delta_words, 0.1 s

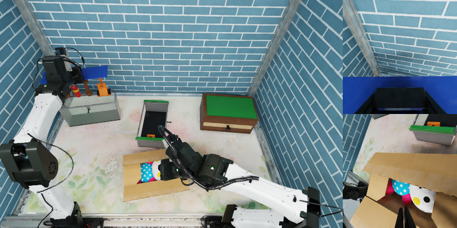R -24 661 291, -61 72 34, 79 49 36, 0. L -424 530 682, -19 35 92, 98 -1 20, 56. Camera 875, 2 77 64, 100 -2 0

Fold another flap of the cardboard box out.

L down 7 away 8 cw 1 tipleft 1 close 42
